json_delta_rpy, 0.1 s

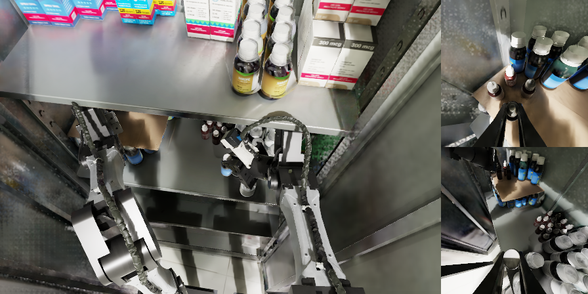R 334 33 193, 35 77 -53, 91 -41 1, 23. L 422 425 176, 68 53 -51, 61 -79 0, 19. Camera -3 9 843, 50 7 -87, 14 -99 0

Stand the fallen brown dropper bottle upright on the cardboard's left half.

{"right": {"grip": 0.16}, "left": {"position": {"x": 0.4, "y": 0.3, "z": 0.0}, "grip": 0.12}}
